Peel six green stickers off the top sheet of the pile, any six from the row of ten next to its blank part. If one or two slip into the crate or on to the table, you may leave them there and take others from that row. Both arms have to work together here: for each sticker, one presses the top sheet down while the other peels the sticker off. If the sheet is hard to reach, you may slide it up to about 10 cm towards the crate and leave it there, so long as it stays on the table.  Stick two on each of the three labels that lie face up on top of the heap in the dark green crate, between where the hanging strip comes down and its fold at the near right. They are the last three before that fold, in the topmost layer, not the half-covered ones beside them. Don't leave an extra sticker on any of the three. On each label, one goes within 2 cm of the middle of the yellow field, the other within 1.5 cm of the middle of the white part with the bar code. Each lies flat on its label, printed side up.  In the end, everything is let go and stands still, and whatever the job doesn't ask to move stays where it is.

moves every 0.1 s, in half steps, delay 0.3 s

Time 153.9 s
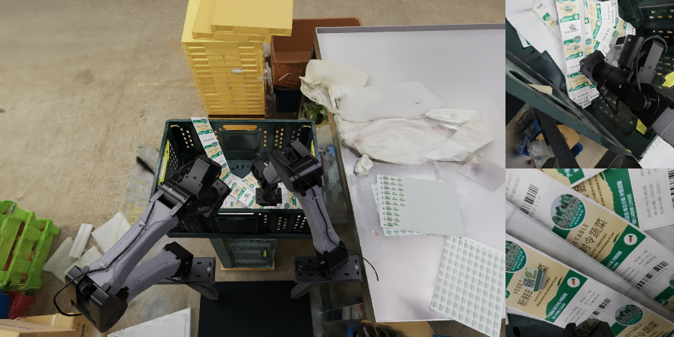C562 R516783360500600501600500499017 L479700335534586538557449564045

R501532478
R501528478
R502516486
R501506492
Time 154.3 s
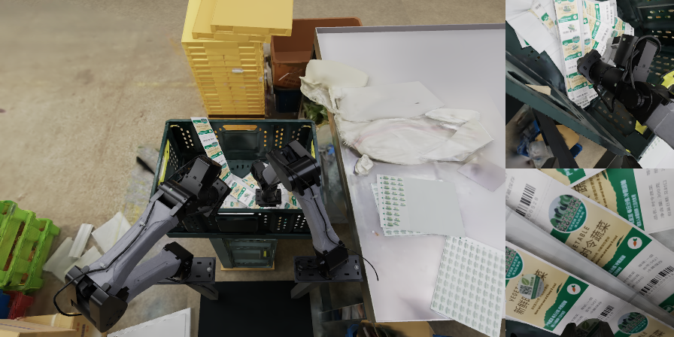C562 R516785359500600501600500499017 L480699335534586539557448564045

R501502494
R503502493
R505502491
R505502491
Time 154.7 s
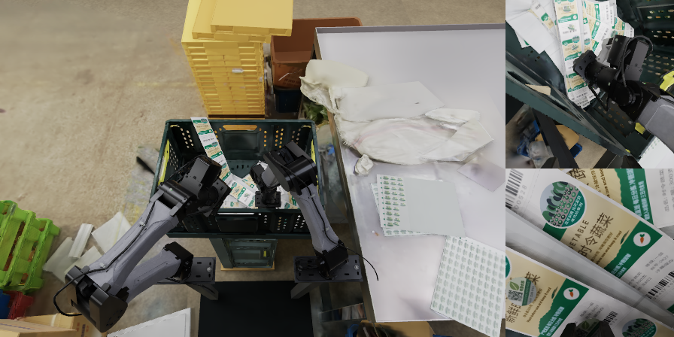C562 R516787358500600501600500498017 L480699336534586539557448564045

R505502493
R505502493
R505502493
R505502493
R503502493
R504500497
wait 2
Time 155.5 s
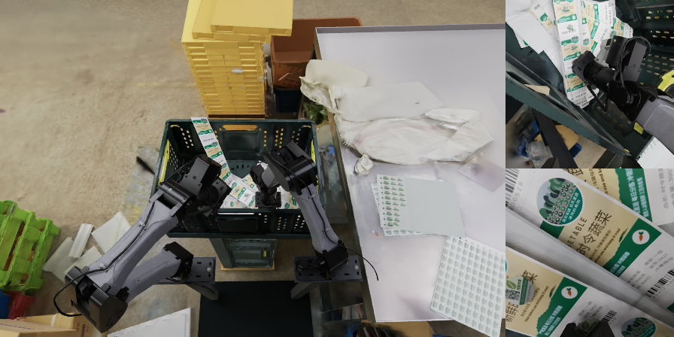C562 R516788357500600500600500498017 L480699336534585539557448564045

R492474513505500503514
R484450529511500508512
R474426542518500511506
R471424547518500511500
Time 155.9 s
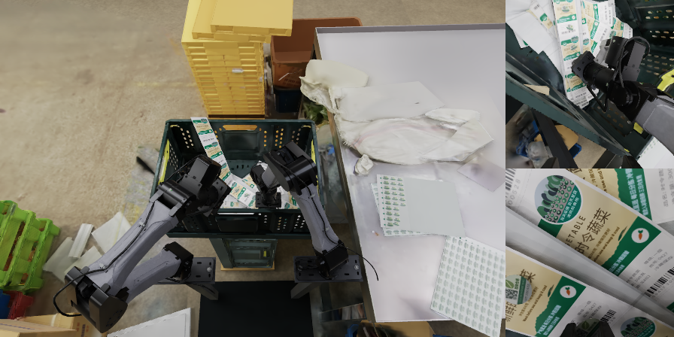C562 R516788357500600500600500498022 L480699336535585539557448564045

R471406549518500511500
R479400534514500510500
R484394525511500508500
R497390509507500503500
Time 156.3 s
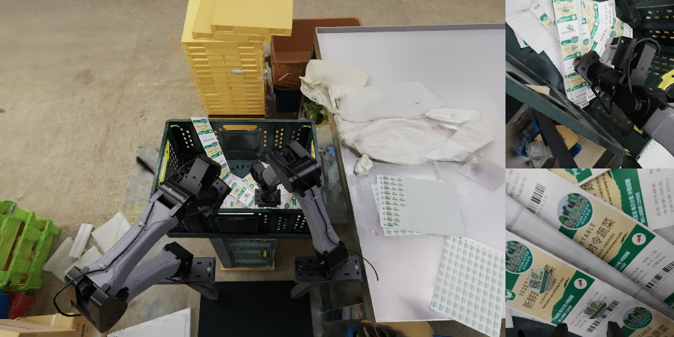C562 R514781361497600505600503498029 L480699336534585539557448564045

R513394492500500500500
R521410481495500497500
R533412477493500495500
R541410477491500493500
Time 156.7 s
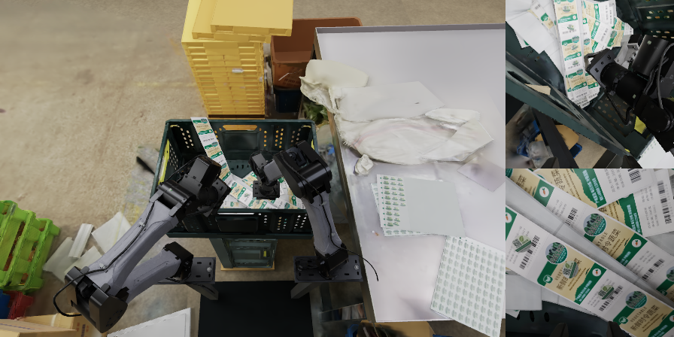C562 R512769363494599509600506498029 L479699335534586539557448564045

R543412479491500493500
R542406485493500495500 L518502499500504498500
R541402488495498497500 L536504498502508498500
R537398492 L548504499501508496500
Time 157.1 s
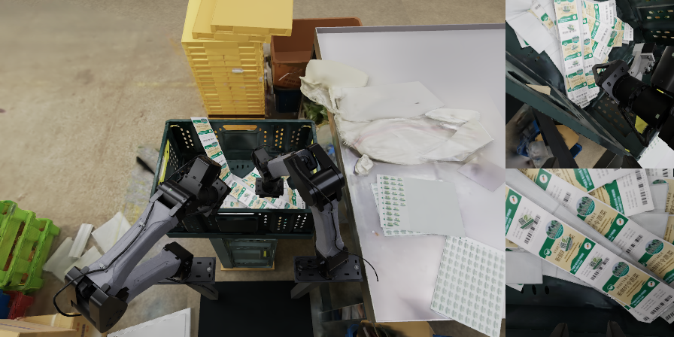C562 R517756359497600505600503497029 L479699335534586539557448564045

R534392499500498498500 L571506501503510493500
R531388501 L584506507505508491500
R529386506500496500500 L595506512506508489500
R523408507 L571500517509502491500
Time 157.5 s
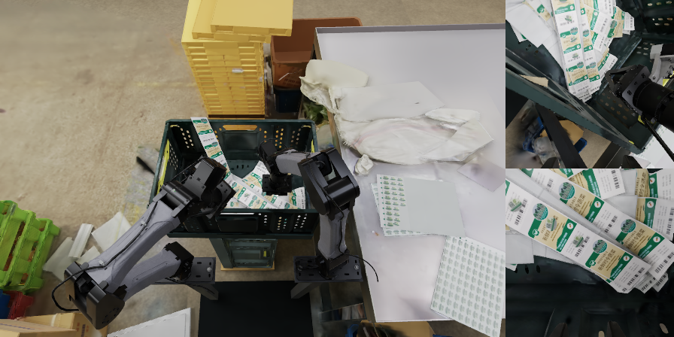C562 R523745356499600501600501496029 L485700333538586535561449560045

R525408504 L574498519510500488500
R528404500502498500500 L582496518510502488500
R533388501 L597500515510506486500
R525400506 L580498518508502489500
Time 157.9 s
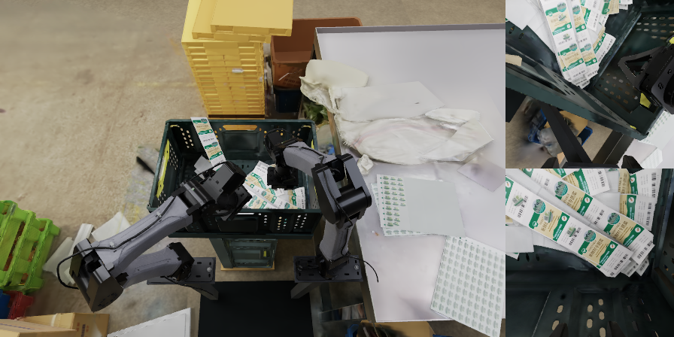C562 R526735356500600500600500497029 L495702332542585532565448555045

R539408502504500501500 L581496516510504486500
R554418496 L587494515510504486500
R568414496502502500500 L603498510510508486500
R552422498 L583500512508504487500
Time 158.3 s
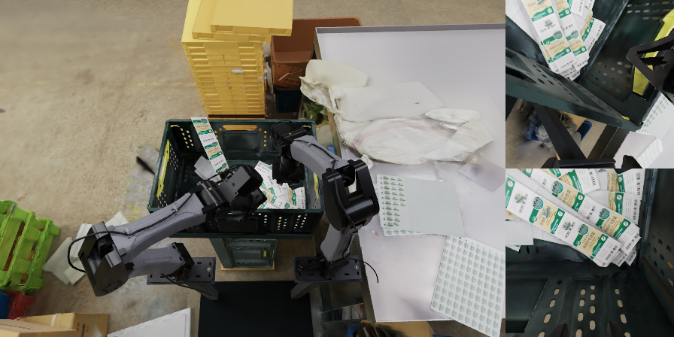C562 R530724356500600499600500496029 L507703331546583530567445550045

R558432497506502501500 L583498514508504487500
R568446494506504501500 L589498511510506486500
R586452495506508501500 L604500508510510486500
R568456496508504501500 L586502507508508487500
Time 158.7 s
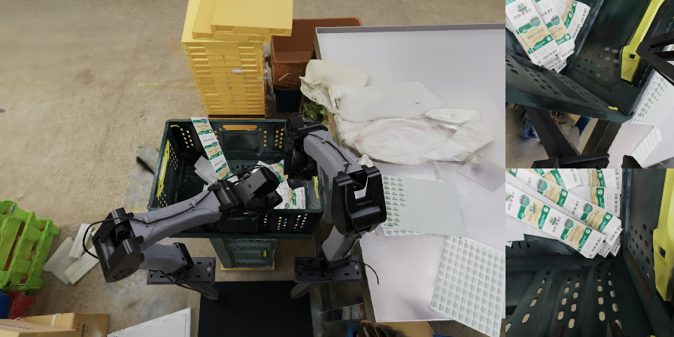C562 R539717356500600497600499493029 L519704331552581528568441544045

R567466490506502499500 L584500507508508487500
R573474487506502499500 L590500504508510487500
R587478485506504499500 L607502500508514487500
R570478483 L587504499506512487500
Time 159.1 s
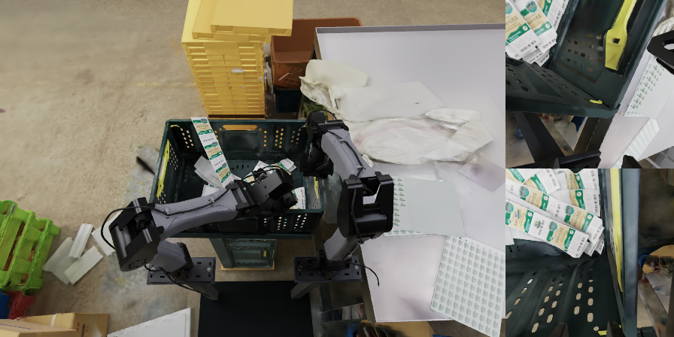C562 R551714356500600497599500486029 L530705331555579527569439539045

R567480486506502499500 L587504499506514487500
R571482485506504499500 L590504496506516487500
R587486485506508497500 L610506493508520487500
R569484487506506497500 L590506490506516489500
